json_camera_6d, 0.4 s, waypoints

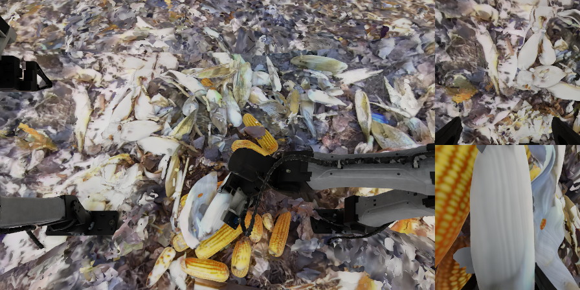R 32 144 648, -53 42 74, -76 -62 -20, 46. L -444 -143 525, 1 -1 100, 100 0 -1, 93. Camera 724, 1 -43 -90
{"right": {"position": [0.032, 0.144, 0.648], "rotation": [-0.369, 0.668, -0.646, -0.763, -0.615, -0.200], "gripper": 0.046}, "left": {"position": [-0.444, -0.143, 0.525], "rotation": [0.000, -1.000, -0.008, 1.000, 0.000, -0.006], "gripper": 0.093}}

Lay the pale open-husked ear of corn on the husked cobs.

{"right": {"position": [0.032, 0.149, 0.645], "rotation": [-0.353, 0.662, -0.661, -0.771, -0.606, -0.195], "gripper": 0.004}, "left": {"position": [-0.444, -0.143, 0.525], "rotation": [0.000, -1.000, -0.008, 1.000, 0.000, -0.006], "gripper": 0.093}}
